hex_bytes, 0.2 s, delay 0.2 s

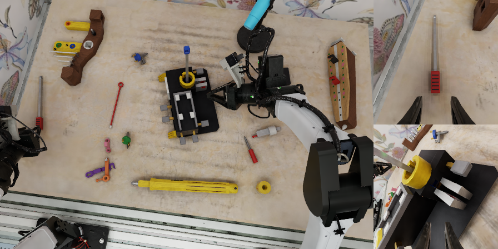R 71 715 278, -88 45 16, 46 68 57, 18. L -451 712 169, -6 72 69, 100 0 9, 36. Camera 764, -1 97 25, 100 1 0

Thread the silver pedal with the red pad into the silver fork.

800800800800800800CDF7FF7FB801800800800996
